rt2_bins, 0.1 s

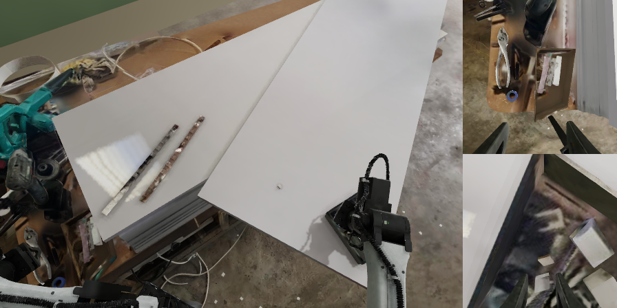R 429 -165 238, 37 -6 -93, -17 -99 0, 29. L -34 565 273, 33 38 -86, 86 -50 11, 59. Camera 97 52 970, 46 21 -86, 42 -91 0

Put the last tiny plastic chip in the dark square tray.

0 127 129 132 128 128 128 173 128 128 128 128 128 128 96
